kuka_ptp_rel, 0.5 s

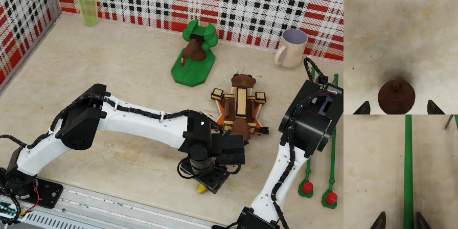R joints -20 115 59 14 -18 -13, 480 -422 29, 77 5 -64, 4 -100 -2, 35. L joints -77 134 116 -63 -10 -52, 140 -166 43, 21 -10 -97, -41 -91 1, 68. Camera -397 -216 952, 62 17 -77, 27 -96 0

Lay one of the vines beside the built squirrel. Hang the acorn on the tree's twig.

R: PTP_REL {A1 0.28, A2 0.60, A3 0.29, A4 0.35, A5 0.43, A6 0.30}
R: GRIP(33.7)
L: PTP_REL {A1 0.14, A2 0.06, A3 -0.63, A4 0.70, A5 0.02, A6 0.15}
L: GRIP(68.4)
